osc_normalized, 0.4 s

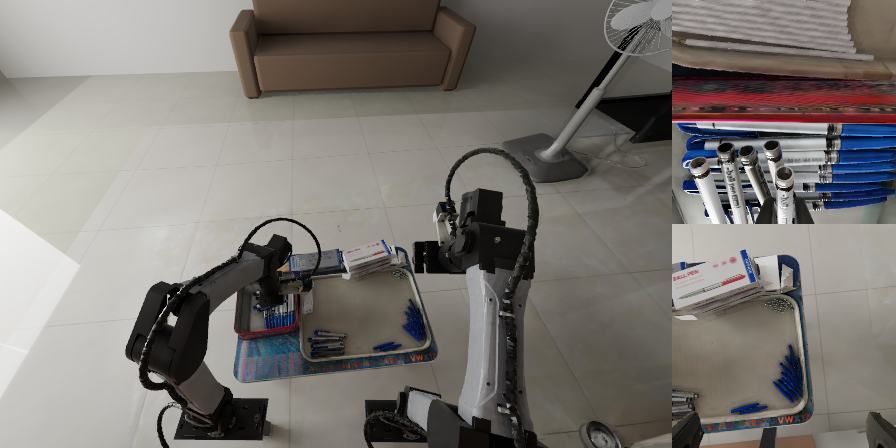R 275 -274 312, 48 0 -88, 1 -100 0, 93. L 288 134 56, 1 0 -100, -99 -17 -1, 13. Camera -53 -47 824, 64 0 -76, 1 -100 1

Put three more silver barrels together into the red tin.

[0.000, 0.000, 0.000, 0.000, 0.000, 0.000, -1.00, -0.005, 0.004, -0.004, -0.003, -0.006, 0.005, 0.54]
